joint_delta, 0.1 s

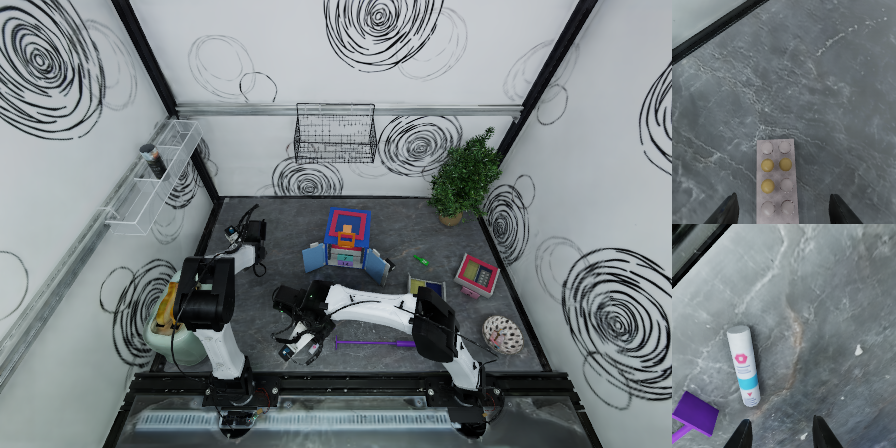R joints 71 124 104 -64 2 -68, 144 116 71, 8 10 -99, 66 74 13, 37. L joints -2 105 60 -15 -29 -41, 418 384 49, 42 49 -77, 76 -65 0, 52. Camera -126 52 888, 64 0 -77, 0 -100 1

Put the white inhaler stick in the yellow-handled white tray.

R510539515453477463499
